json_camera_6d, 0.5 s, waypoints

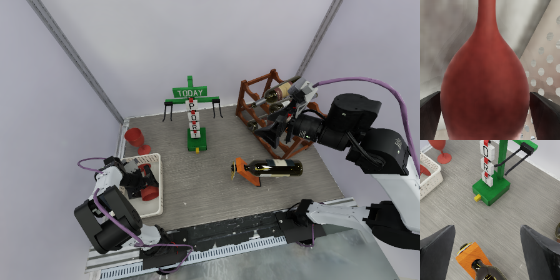R 166 -49 484, -74 -38 56, 64 -65 41, 69. L -295 238 778, 28 32 90, 84 -54 -7, 88. Camera 824, -1 -54 -84
{"right": {"position": [0.166, -0.049, 0.484], "rotation": [-0.210, -0.665, -0.717, 0.644, -0.646, 0.410], "gripper": 0.069}, "left": {"position": [-0.295, 0.238, 0.778], "rotation": [-0.468, -0.777, 0.421, 0.838, -0.542, -0.068], "gripper": 0.088}}

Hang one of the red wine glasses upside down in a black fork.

{"right": {"position": [0.166, -0.050, 0.484], "rotation": [-0.202, -0.668, -0.717, 0.641, -0.643, 0.418], "gripper": 0.070}, "left": {"position": [-0.296, 0.237, 0.778], "rotation": [-0.473, -0.782, 0.407, 0.840, -0.539, -0.060], "gripper": 0.066}}
